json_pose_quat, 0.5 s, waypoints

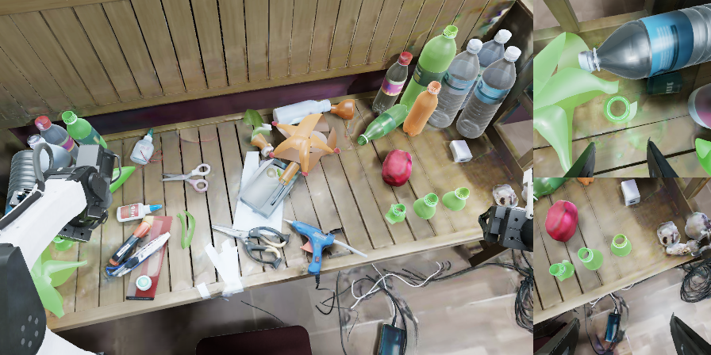R 350 -405 179, 56 -4 -83, -8 -100 0, 79. L 290 467 82, -5 64 -76, 100 8 1, 44. Camera 52 13 797, 49 5 -87, 11 -99 0
{"right": {"position": [0.350, -0.405, 0.179], "rotation": [0.009, 0.956, -0.038, 0.291], "gripper": 0.079}, "left": {"position": [0.290, 0.467, 0.082], "rotation": [0.250, -0.637, -0.690, -0.235], "gripper": 0.044}}

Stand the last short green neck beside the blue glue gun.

{"right": {"position": [0.350, -0.406, 0.179], "rotation": [0.010, 0.956, -0.039, 0.291], "gripper": 0.080}, "left": {"position": [0.281, 0.506, 0.040], "rotation": [0.262, -0.635, -0.689, -0.232]}}
